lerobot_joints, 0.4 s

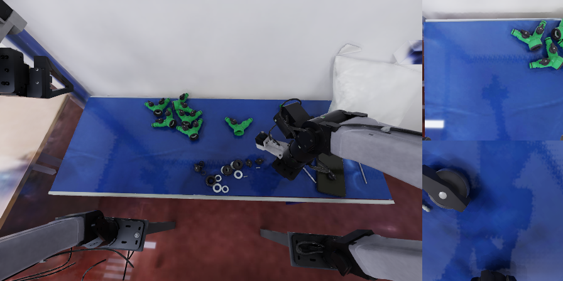R joints 26 90 51 -51 1 -25, 219 -199 21, -2 -1 -100, 78 -63 -1, 20. L joints 12 76 98 -84 6 10, 275 357 303, 48 1 -88, 1 -100 -1, 92. Camera 58 -4 548, 42 6 -90, 7 -100 -4
{"right_j1.pos": 25.8, "right_j2.pos": 90.5, "right_j3.pos": 50.9, "right_j4.pos": -50.5, "right_j5.pos": 0.7, "right_j6.pos": -25.0, "right_grip.pos": 21, "left_j1.pos": 12.1, "left_j2.pos": 75.8, "left_j3.pos": 98.4, "left_j4.pos": -83.6, "left_j5.pos": 5.8, "left_j6.pos": 10.4, "left_grip.pos": 100}

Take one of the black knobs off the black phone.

{"right_j1.pos": 26.4, "right_j2.pos": 90.9, "right_j3.pos": 49.9, "right_j4.pos": -48.9, "right_j5.pos": 0.5, "right_j6.pos": -23.1, "right_grip.pos": 17, "left_j1.pos": 12.1, "left_j2.pos": 75.8, "left_j3.pos": 98.4, "left_j4.pos": -83.6, "left_j5.pos": 5.8, "left_j6.pos": 10.4, "left_grip.pos": 100}
